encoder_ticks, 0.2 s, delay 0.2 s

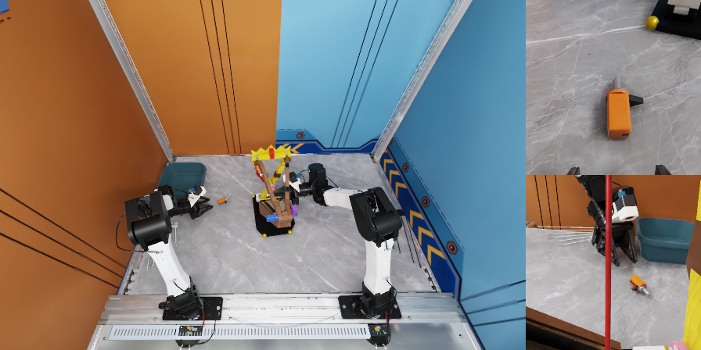R joints 20 119 71 24 -71 -27, 390 6 140, -4 99 -14, 100 5 5, 1. L joints 22 119 65 -21 63 73, 411 310 36, 44 -78 -44, -87 -49 0, 44. Camera -129 51 876, 64 1 -76, 0 -100 -1
2270,3401,2853,2318,1240,1741,1,2300,3402,2791,1812,2768,2874,44

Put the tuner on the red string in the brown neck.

2270,3401,2853,2318,1240,1741,0,2243,3383,2763,1920,2698,2778,43
